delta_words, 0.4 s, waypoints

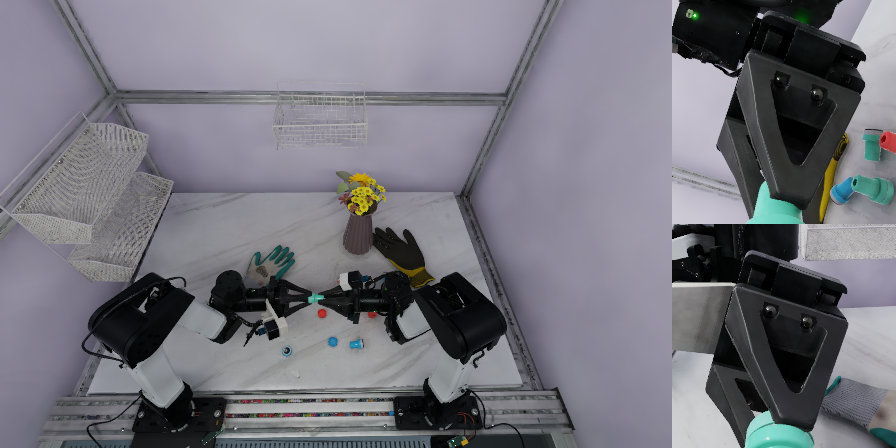R -22 717 352, -100 0 3, 3 1 100, 17. L -66 716 354, 100 1 4, 1 94 -35, 24. Camera 866, 1 77 64, 100 -1 0

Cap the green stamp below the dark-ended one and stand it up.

R left 1 up 2 near 8 tipaway 1 ccw 2 close 17 L left 1 up 3 near 8 tipaway 1 cw 1 close 24
